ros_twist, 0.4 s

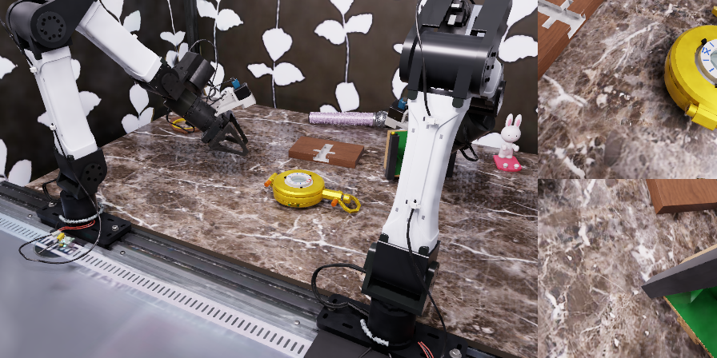R 389 -226 95, 33 60 -73, 94 -15 30, 33. L 314 132 84, 38 -67 -64, -84 -54 7, 64. Camera -500 -400 527, 76 44 -48, 49 -87 -1

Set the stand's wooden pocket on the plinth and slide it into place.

right_twist: {linear: {x: 0.073, y: -0.089, z: 0.008}, angular: {x: 0.45, y: -0.05, z: -0.50}}
right_gripper: {position: 0.033}
left_twist: {linear: {x: 0.000, y: 0.000, z: 0.000}, angular: {x: 0.00, y: 0.00, z: 0.00}}
left_gripper: {position: 0.064}
